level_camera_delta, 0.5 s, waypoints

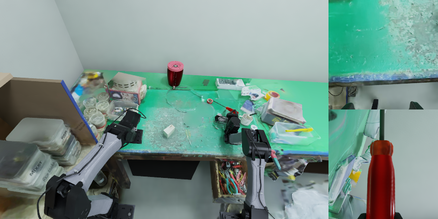R 514 784 700, 47 1 88, -34 -92 19, 25. L -138 685 430, 3 87 49, 100 0 -7, 54. Camera 868, 2 74 67, 100 -3 0

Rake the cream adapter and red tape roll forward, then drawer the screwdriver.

R463506514497446501475 L500500500500500500501
